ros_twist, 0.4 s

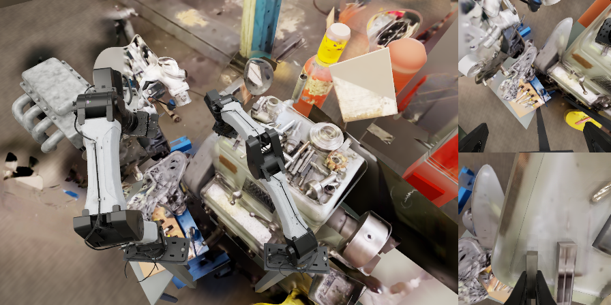R 464 12 38, 23 -16 -96, -40 -91 5, 10. L 277 273 313, 44 -2 -90, -2 -100 1, 95. Camera -177 -7 952, 52 2 -85, 6 -100 1

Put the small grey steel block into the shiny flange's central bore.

right_twist: {linear: {x: 0.000, y: -0.001, z: -0.004}, angular: {x: 0.01, y: 0.01, z: 0.00}}
right_gripper: {position: 0.000}
left_twist: {linear: {x: 0.000, y: 0.000, z: 0.000}, angular: {x: 0.00, y: 0.00, z: 0.00}}
left_gripper: {position: 0.095}
